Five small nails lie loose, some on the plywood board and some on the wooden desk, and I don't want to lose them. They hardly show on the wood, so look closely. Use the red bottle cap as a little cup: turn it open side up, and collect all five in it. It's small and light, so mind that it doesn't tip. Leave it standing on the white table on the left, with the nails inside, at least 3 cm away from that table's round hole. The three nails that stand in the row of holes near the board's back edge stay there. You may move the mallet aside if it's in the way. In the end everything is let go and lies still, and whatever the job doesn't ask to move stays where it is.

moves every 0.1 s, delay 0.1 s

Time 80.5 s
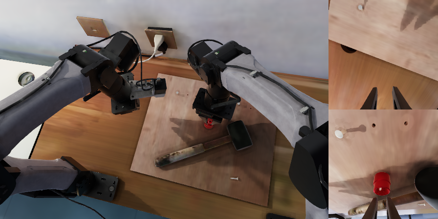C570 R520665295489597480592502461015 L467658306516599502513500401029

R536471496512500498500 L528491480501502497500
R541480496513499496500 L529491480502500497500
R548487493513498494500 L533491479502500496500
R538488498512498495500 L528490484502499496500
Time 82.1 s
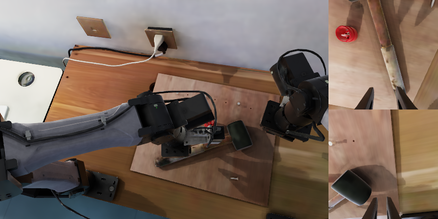C570 R560657286497600503591504459015 L501660277518598499500499400034

R521496505512498495500 L538493487502499493500
R520497506512497495500 L540493486502500493500
R523500504511498495500 L547495482502501493500
R518498505510498495500 L538494485502501493500
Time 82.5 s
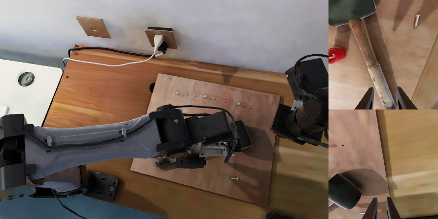C570 R566657285498600507592504460015 L510661271520598499498499400034

R516497507510498495500 L538496486502500493500
R514497506510498495500 L539497485502500493500
R516497506510499495500 L544499482502500493500
R514496506509499495500 L538498484501501493500
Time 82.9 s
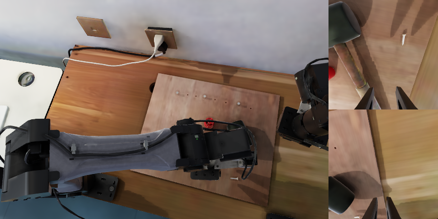C570 R569659284500600509592504461015 L518664265521598499495500400034

R511495506509499495500 L533499488501500494500
R509495507508499496500 L529500493501500494500
R509495506508499496500 L528501493501500494500
R509495506508500496500 L525501493501500494500
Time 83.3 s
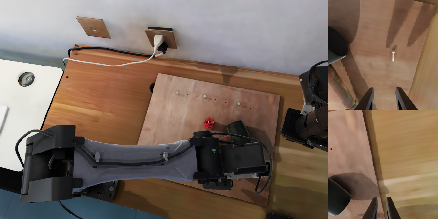C570 R571659284500599510592504461015 L525667260522598498494500400034

R508495506508500496500 L524499493501500494500
R507495505508500496500 L524496495501500493500
R507495506507500496500 L523495496501500493500
R508495506507500496500 L522496496502500494500
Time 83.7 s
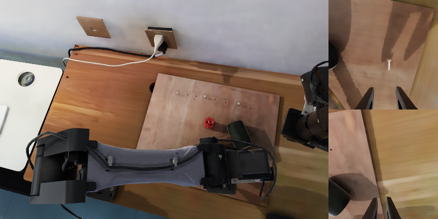C570 R571659284500599511592504461015 L527670258523597498493499400034

R508495506507500496500 L522496496502501494500
R507496505506500497500 L522496496501501494500
R504497504505500497500 L519494498501500494500
R502499503 L517492499501500494500
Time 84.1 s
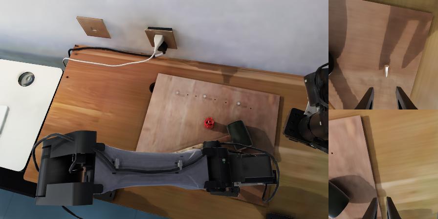C570 R573658285503599516592504461015 L529671257523597498492500400034

L516491499501500495500
L515492499501500495500
L515492499501500495500
L514492499501500495500
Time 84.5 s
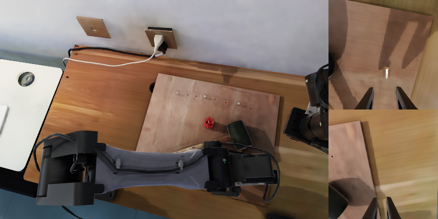C570 R574657285504598518592503461015 L530671257524597498493500400034

L513493499501500496500
L508496500
L504498500
hold
